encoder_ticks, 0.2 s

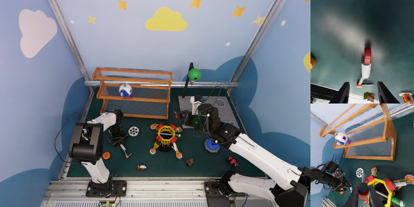R joints 41 63 59 -22 3 44, 284 -65 291, 71 54 -46, 20 -78 -60, 14. L joints -5 99 58 -62 10 -45, 221 256 40, -24 -15 -96, 65 -76 -5, 45. Camera -138 74 882, 64 -2 -77, 0 -100 2
2514,2768,2724,1800,2086,2552,14,1990,3175,2703,1342,2157,1532,45

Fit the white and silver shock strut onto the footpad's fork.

2514,2768,2724,1800,2086,2552,2,1978,3174,2673,1401,2158,1514,46
